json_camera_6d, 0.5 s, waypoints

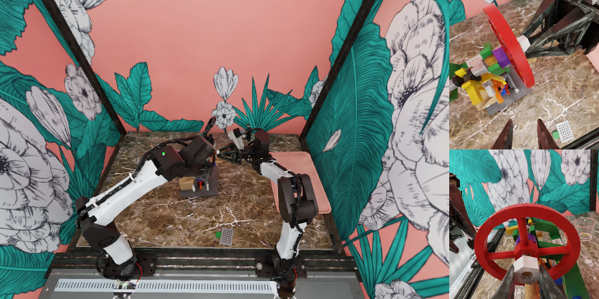R -21 18 821, -100 6 -7, -9 -55 83, 24. L -73 72 739, 24 11 96, 90 35 -27, 28. Camera 910, 2 -63 -78
{"right": {"position": [-0.021, 0.018, 0.821], "rotation": [-0.009, -0.835, -0.550, -0.089, -0.547, 0.832], "gripper": 0.024}, "left": {"position": [-0.073, 0.072, 0.739], "rotation": [0.365, -0.931, 0.018, 0.899, 0.347, -0.267], "gripper": 0.028}}

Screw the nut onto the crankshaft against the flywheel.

{"right": {"position": [-0.023, 0.015, 0.819], "rotation": [-0.069, -0.932, 0.355, -0.047, 0.359, 0.932], "gripper": 0.018}, "left": {"position": [-0.073, 0.072, 0.739], "rotation": [0.364, -0.931, 0.027, 0.902, 0.345, -0.259], "gripper": 0.027}}
